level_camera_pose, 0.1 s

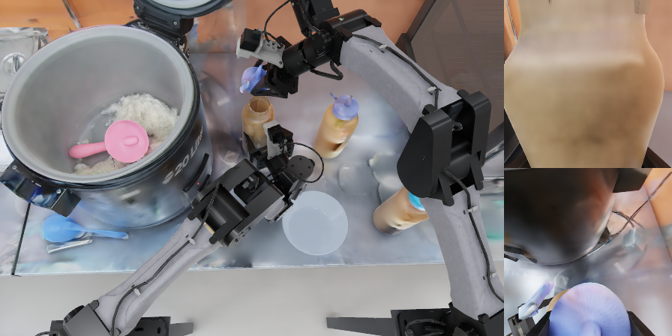R 25 610 472, -69 72 11, 9 -7 99, 57. L 37 780 442, -43 3 90, 90 1 43, 74. Camera 885, 2 92 40, 100 -2 0
R506652368431572511509493599057 L509695361457503590590501543074

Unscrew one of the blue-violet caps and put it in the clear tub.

R505652370430570514509489599017 L510695360457503590590501543033
